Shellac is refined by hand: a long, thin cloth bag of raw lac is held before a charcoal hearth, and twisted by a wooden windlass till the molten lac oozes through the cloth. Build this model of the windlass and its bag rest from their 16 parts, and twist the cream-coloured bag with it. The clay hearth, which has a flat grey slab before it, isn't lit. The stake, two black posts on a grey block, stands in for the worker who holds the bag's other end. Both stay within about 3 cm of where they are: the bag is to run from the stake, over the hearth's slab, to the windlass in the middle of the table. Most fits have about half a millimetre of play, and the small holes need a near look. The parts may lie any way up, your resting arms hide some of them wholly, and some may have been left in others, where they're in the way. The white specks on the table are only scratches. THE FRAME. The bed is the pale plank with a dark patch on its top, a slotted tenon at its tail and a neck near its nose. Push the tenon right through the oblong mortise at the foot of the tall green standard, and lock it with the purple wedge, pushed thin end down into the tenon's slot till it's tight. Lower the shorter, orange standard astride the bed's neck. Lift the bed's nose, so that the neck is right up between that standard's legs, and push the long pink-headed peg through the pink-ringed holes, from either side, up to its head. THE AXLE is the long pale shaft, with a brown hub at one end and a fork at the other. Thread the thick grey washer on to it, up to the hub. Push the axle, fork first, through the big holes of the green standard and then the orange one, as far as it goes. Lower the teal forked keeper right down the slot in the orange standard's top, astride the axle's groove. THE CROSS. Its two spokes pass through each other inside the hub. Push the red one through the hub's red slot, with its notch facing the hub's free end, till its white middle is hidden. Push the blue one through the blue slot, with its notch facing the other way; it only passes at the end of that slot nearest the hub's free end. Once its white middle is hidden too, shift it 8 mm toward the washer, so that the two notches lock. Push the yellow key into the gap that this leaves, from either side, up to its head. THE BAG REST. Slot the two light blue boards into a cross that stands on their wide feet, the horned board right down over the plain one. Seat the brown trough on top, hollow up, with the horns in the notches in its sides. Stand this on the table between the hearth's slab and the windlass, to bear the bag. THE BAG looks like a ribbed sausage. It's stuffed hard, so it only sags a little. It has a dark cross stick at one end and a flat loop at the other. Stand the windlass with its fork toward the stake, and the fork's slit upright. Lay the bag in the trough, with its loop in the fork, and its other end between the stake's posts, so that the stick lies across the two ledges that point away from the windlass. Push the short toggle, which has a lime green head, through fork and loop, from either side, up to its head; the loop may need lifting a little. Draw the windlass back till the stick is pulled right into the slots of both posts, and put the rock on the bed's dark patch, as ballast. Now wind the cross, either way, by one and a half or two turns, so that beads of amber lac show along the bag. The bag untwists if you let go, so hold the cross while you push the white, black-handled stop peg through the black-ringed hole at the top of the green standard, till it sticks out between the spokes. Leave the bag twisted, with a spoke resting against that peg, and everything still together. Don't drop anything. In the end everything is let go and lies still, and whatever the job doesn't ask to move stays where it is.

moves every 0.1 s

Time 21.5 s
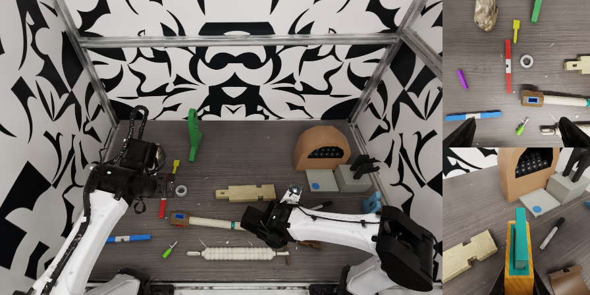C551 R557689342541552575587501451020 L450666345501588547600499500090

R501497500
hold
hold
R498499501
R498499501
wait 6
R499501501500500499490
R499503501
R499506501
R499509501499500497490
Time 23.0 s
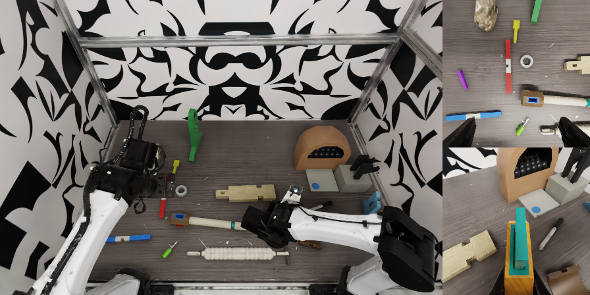C551 R557689342542552574587500451020 L450666345501588547600499500090

R500509501
R501507500
R501505500
R501504500
R501505500
R501504500
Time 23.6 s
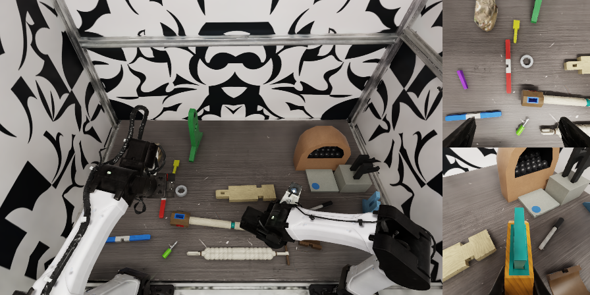C551 R557690342542552574587499451020 L450666345501588547600499500090

R501504500
R501504499
R501504499
R501504499
R501504499
R501504499
R501504499
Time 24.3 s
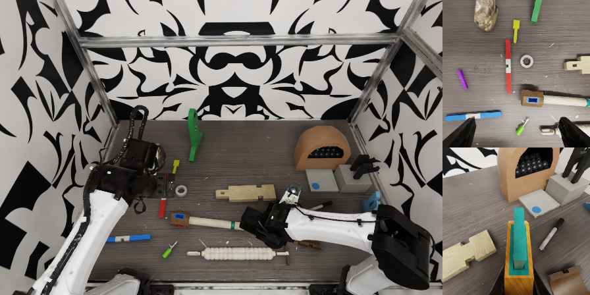C551 R556690343542551575587499451020 L450666345501588547600499500090

R501504499
R501504499
R500502499
R500500500500500500490
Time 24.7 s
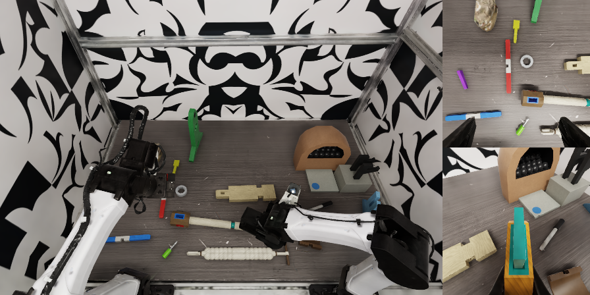C551 R556690343542551575587499451020 L450666345501588547600499500090

R500500500500500500514
R500500499500500500512
R500499499499500500509
R499496500
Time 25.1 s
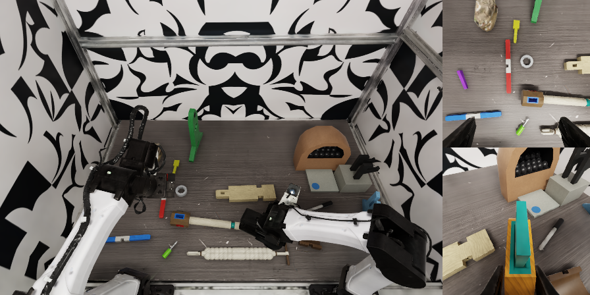C551 R557691343543550575587497451031 L450666345501588547600499500090

R499495500
R499495500
R495491494
R492487488
R492487489
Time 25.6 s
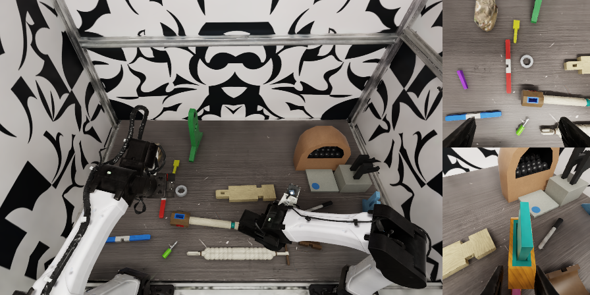C551 R555689341542550575588498452031 L450666345501588547600499500090

R494489488
R497492488
R496493488
R496493489
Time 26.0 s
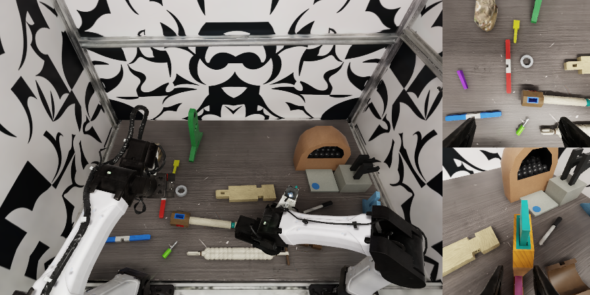C551 R553687338542550576588499452031 L450666345501588547600499500090

R498494490
R498495490
R498495489
R497496490
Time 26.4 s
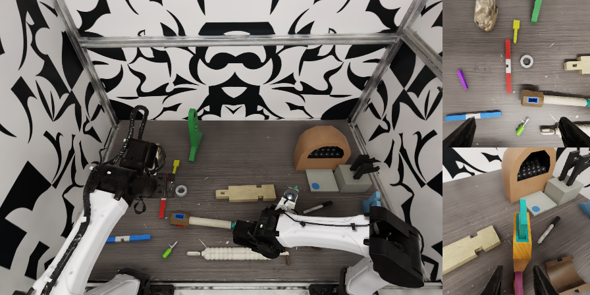C551 R552685336542549576588499452031 L450666345501588547600499500090

R499497492497502501500
R500499494497502500500
R501500496497502500500
R501500496
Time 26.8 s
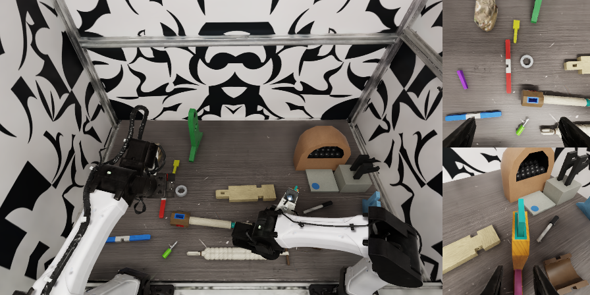C551 R552684335543549576587499451031 L450666345501588547600499500090

R500500496
R500500497
R499500497
R500501498
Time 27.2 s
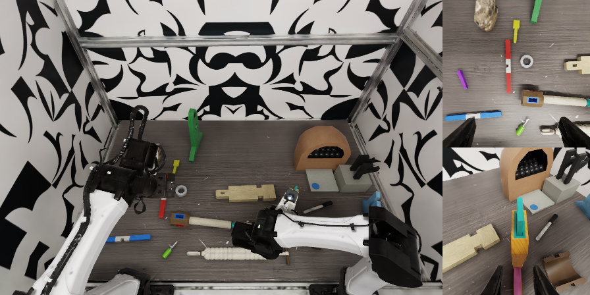C551 R552684335543551575587499451031 L450666345501588547600499500090

hold
hold
hold
hold
L508504502500504500500
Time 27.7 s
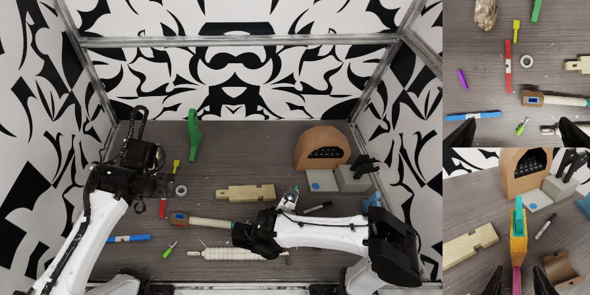C551 R552684334543551574587498450031 L451666345501588547600499500090

L517508504500508500500
L529514508501514500500
L536520511500517500500
L533520511500517500500
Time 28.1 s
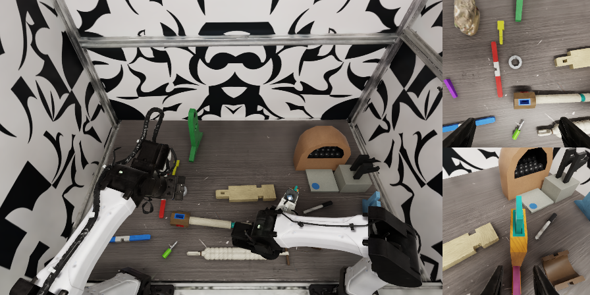C551 R552684334543551574587498450031 L459670346507588546599499487090

L535519513501518500500
L537518514502519500500
L535517513502518500500
L536518513502519499500
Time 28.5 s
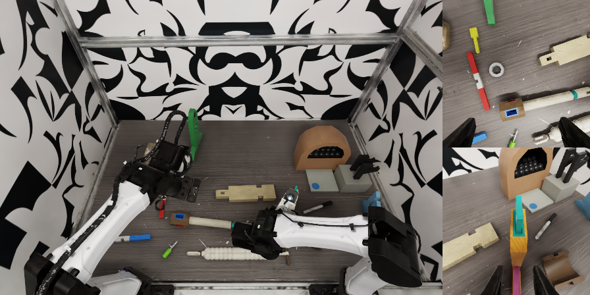C551 R552684334543551574587498450031 L470675350516588544595499469090

L537518513502519499500
L536517511502519499500
L538519512502520499495
L539519512502520499495
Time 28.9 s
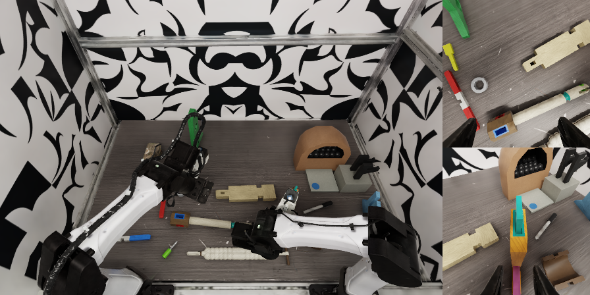C551 R552684334543551574587498450031 L481680353524588541588499452087

L536517511502519499500
L538517511502520499500
L540514513503521499500
L539511513503520498500
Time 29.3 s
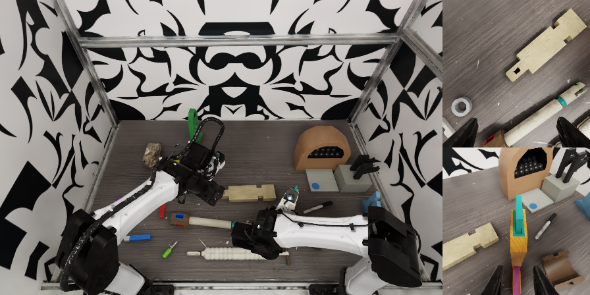C551 R552684334543551574587498450031 L492688355530589534577499436086

L541509515504520497500
L543508515504521497500
L540507513504520497500
L542510513503521497500
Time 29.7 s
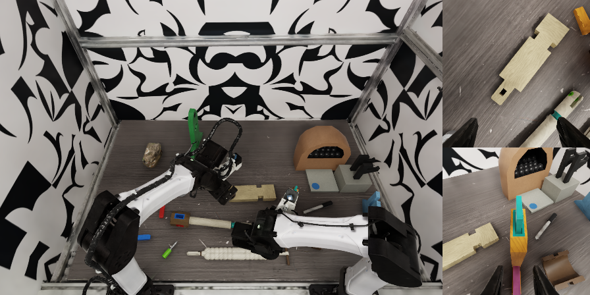C551 R552684334543551574587498450031 L503692359537588529564499423086

L542511512503522497500
L539510512503520497500
L540512510503521497500
L541512510502522497500
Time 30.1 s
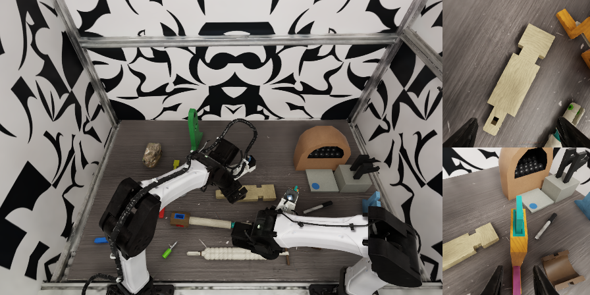C551 R552684334543551574587498450031 L515697362543588522548499412086

L539511510502520498500
L540513509502521498500
L538514506501521498500
L535514505500520498500
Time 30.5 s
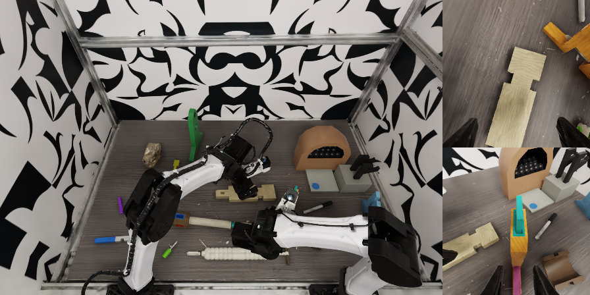C551 R552684334543551574587498450031 L527701367548586516531501405086

L523511500499515499500
L517510497498513500500
L516509496498512500500
L517509498498512500500
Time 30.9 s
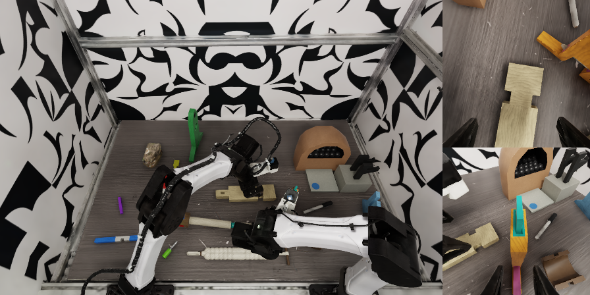C551 R552684334543551574587498450031 L533703369550586512520502402086

L515512497498510501500
L511512495497509501500
L509510495497508501500
L509509495497507501500
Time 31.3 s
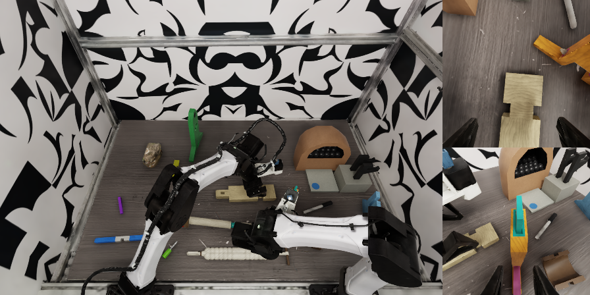C551 R552684334543551574587498450031 L537705370550586509513503401086

L509508496497507500500
L509509495497507500500
L506509495497506501500
L504508494497505501500
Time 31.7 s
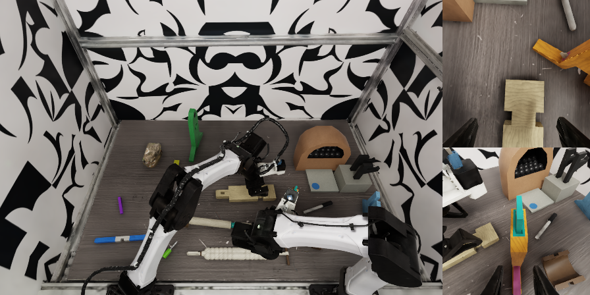C551 R552684334543551574587498450031 L539706370551586507509503400086

L502507493497504501500
L501506493496503500500
L501506494496502500500
L501506494497502500500
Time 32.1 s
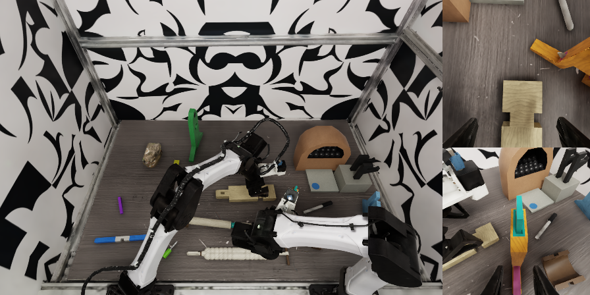C551 R552684334543551574587498450031 L539706370551586505507502400086

L501506496497502500500
L500504497
L500502498
hold
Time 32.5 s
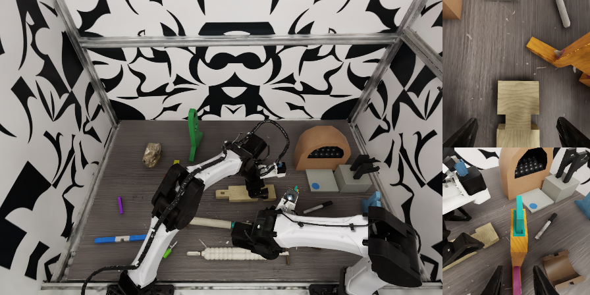C551 R552684334543551574587498450031 L540708368551586502506499400086

hold
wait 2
L503504501
L506509501
L510516501
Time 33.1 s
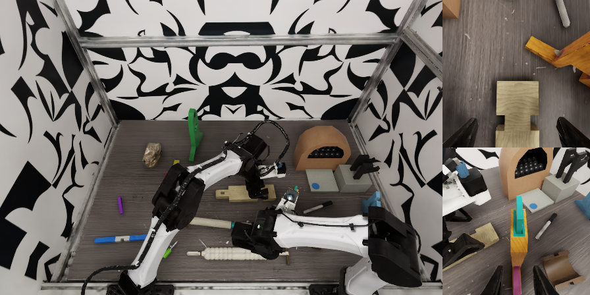C551 R552684334543551574587498450031 L540709368551586502505499400086

L513519501
L514518502
L513514503
L511508505
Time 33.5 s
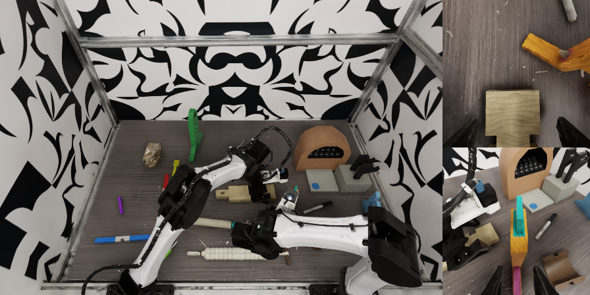C551 R552684334543551574587498450031 L543715367550587500504498400086

L509506506
L509506506
L509507505
L509509504
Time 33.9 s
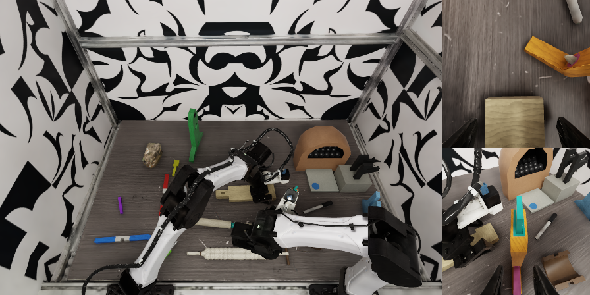C551 R552684334543551574587498450031 L544717367551586500504498400086

L507508504
L506505505
L504502505
L504500505
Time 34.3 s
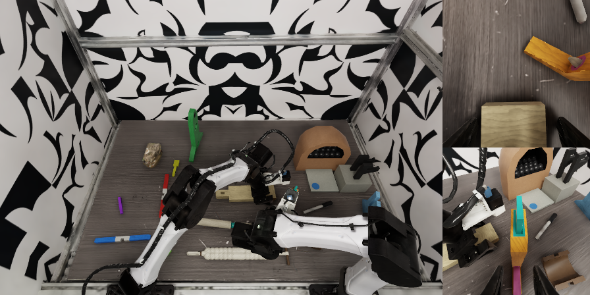C551 R552684334543551574587498450031 L545719367551586500504498400086

L503500505
L503500504
L502500504
L501501503
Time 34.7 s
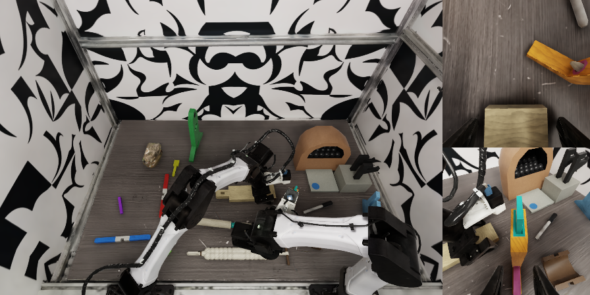C551 R552684334543551574587498450031 L546718368551586502505499400086

L500502502
L499502501
hold
hold
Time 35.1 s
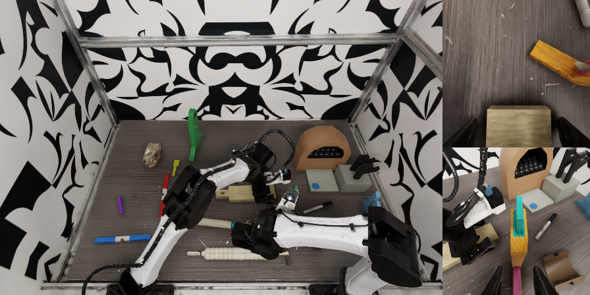C551 R552684334543551574587498450031 L546719369551586503506500400086

L499500500499501500460
L499500499499501500460
L499500499499501500480
L499500499499501500487
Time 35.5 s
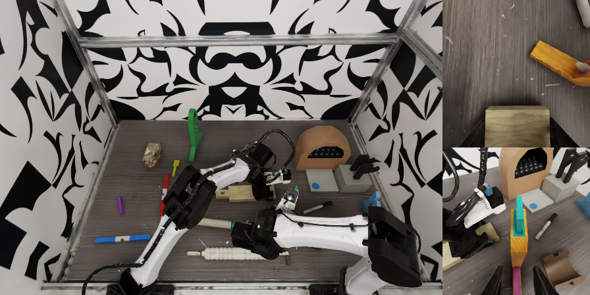C551 R552684334543551574587498450031 L546719369551586503506500400060

L499500499499501500486
L499500499499501500486
hold
hold
hold
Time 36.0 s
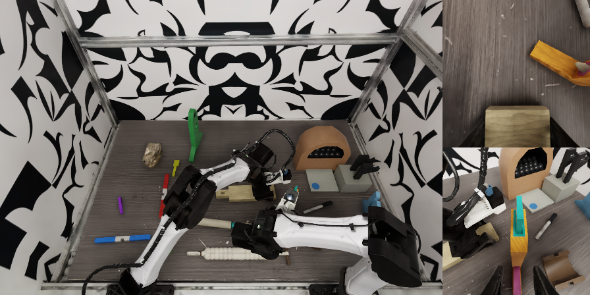C551 R552684334543551574587498450031 L546719369551586502505500400060

hold
hold
hold
L500492499
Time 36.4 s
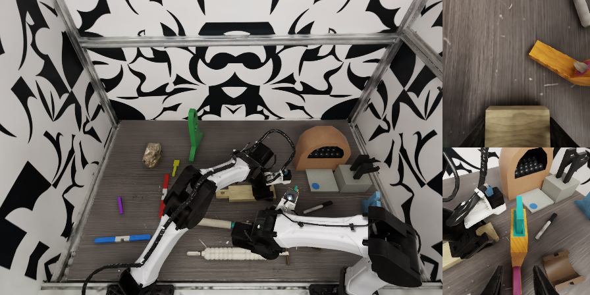C551 R552684334543551574587498450031 L546719368551586502504499400060

L500484499
R505490501499498501500 L495466501
R511479501498497501500 L491449503501499499490
R520459501496495502500 L481434502504499498490
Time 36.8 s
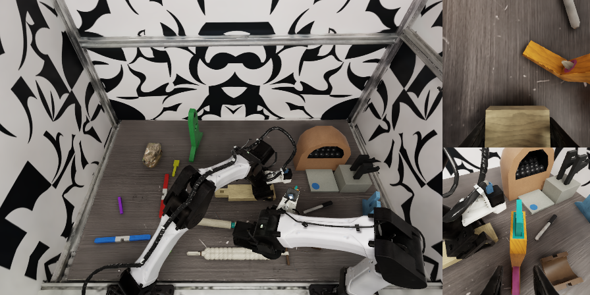C551 R553682334541552575588499452031 L545715367548587498504496400060

R527442501494493503500 L472420502507500497490
R522455500494494501500 L477428503508500496490
R527463498490490500500 L481437500514502494490
R534474497486487498500 L485453494519505494490
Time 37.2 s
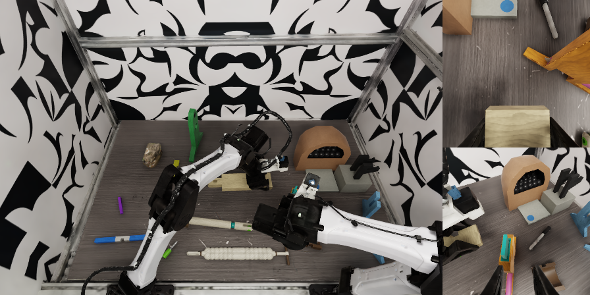C551 R561666335535556575590501457031 L539697367552586503503502400060

R538493498485485500500 L489466492520506495490
R534513497486484502500 L497464499523506493490
R524532498486482501500 L505460505526506491490
R506527501489484501500 L507465506522504492490
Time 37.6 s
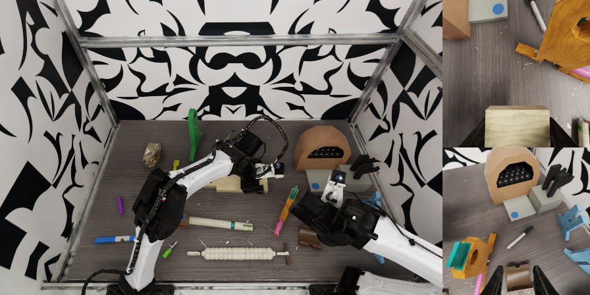C551 R578670333531565569593494464031 L535694363554584510496514401060

R492513504494487504500 L505463505525504492490
R483502505498490505500 L504461505528504490490
R486500504499493505500 L502458503531505489490
R489500503500496505500 L504451504534506488490
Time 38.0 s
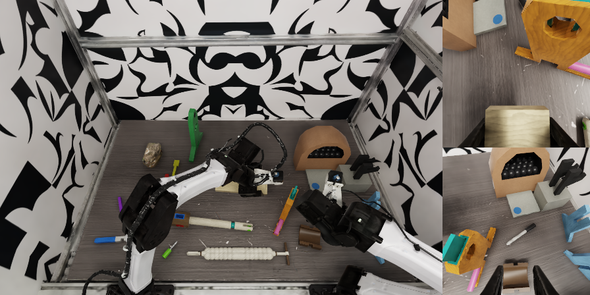C551 R577672334526568569596492472031 L535691360558579519490530405060

R491499502500497505500 L506447507536507487490
R492499502500498505500 L505447507537507486490
R493499502500498505500 L505448506536506486490
R495499501500499504500 L504448506536506486490
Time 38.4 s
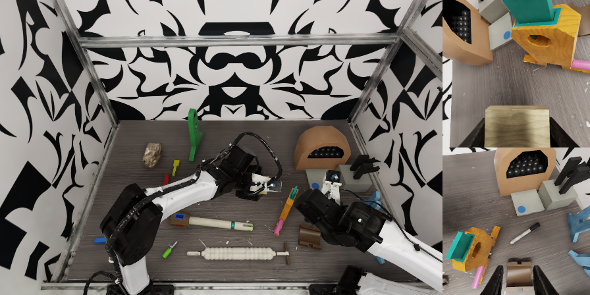C551 R575672334522569569597495474031 L534686358566568531484553417060

R498498501 L505446505537506486490
L504444504537506485490
L504442503537506485490
L504441503537506484490
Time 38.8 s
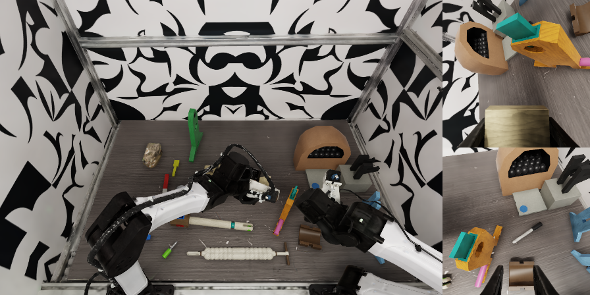C551 R575672335521569569597496475031 L534681356574555539481572433060

L503440502537506484490
L502440500537506483490
L501439498537506483490
L502437496537507483490
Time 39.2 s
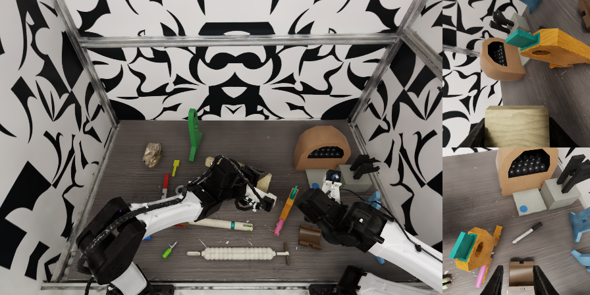C551 R575672335521569569597496475031 L534676355580540545482587455060

L500435495537508483490
L499434495537508482490
L497435493537508482490
L496435491537508482490
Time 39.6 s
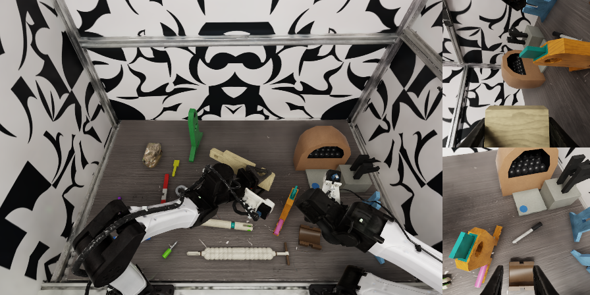C551 R575672335521569569597496474031 L535669353588523543485597479060

L495442494530505484490
L493443494529504484490
L493446493527503485490
L492450493526503486490
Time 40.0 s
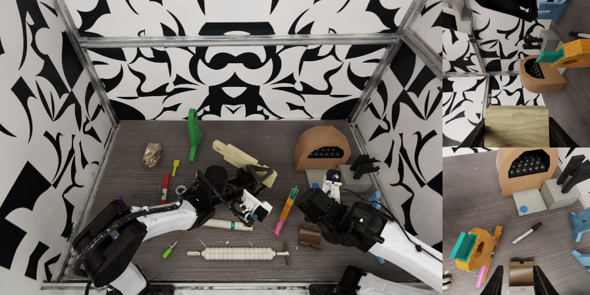C551 R575672335521569569597497474031 L536663351592509539491600498060

L492456494521502487490
L491458495520501488490
L491462495519501488490
L491464494519501489490
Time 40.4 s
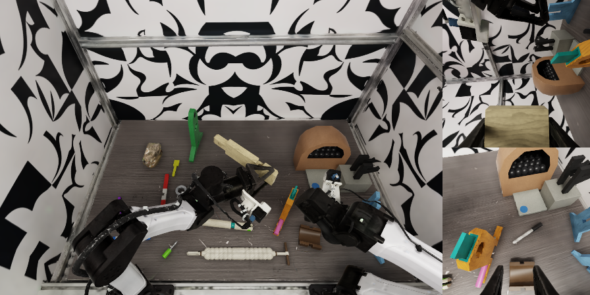C551 R575671335521569569597497474031 L536658350593499536497599511060

L491465494519501489490
L491469495517501490490
L491473497514500491490
L491477498511499492490
